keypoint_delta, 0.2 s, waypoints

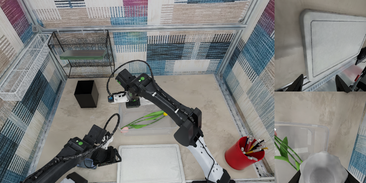R -55 692 502, -21 91 35, -13 -38 92, 54. L -123 794 231, 53 85 0, 85 -53 2, 53. Camera 872, -2 77 63, 100 2 0

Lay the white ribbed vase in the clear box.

R494497490507498505500507485 L500500500504498500496503500
